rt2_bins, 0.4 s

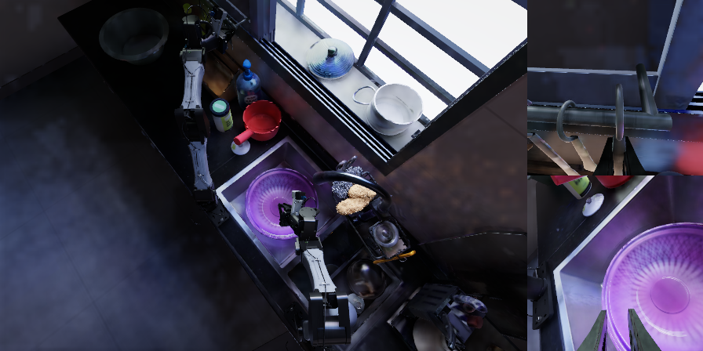R 223 94 89, 12 82 -55, 76 -44 -49, 21. L 478 723 341, 97 8 -21, 8 -100 0, 9. Camera 18 -33 1101, 21 26 -94, 77 -64 0

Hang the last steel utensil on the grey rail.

0 128 128 128 128 128 128 195 130 128 121 126 129 127 245
